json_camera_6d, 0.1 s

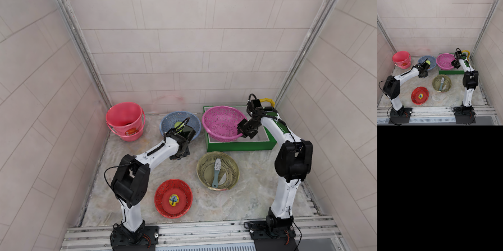R 288 52 963, -26 45 86, -67 -72 18, 12. L -58 154 922, -10 33 94, -96 23 -18, 26. Camera 909, 1 -65 -76
{"right": {"position": [0.288, 0.052, 0.963], "rotation": [-0.699, 0.525, -0.486, -0.667, -0.724, 0.176], "gripper": 0.012}, "left": {"position": [-0.058, 0.154, 0.922], "rotation": [0.272, 0.918, -0.289, -0.957, 0.226, -0.182], "gripper": 0.026}}

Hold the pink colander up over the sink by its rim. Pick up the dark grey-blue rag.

{"right": {"position": [0.273, 0.022, 0.924], "rotation": [-0.531, 0.772, -0.349, -0.821, -0.571, -0.014], "gripper": 0.000}, "left": {"position": [-0.018, 0.107, 0.875], "rotation": [0.093, 0.966, -0.243, -0.994, 0.105, 0.039], "gripper": 0.000}}
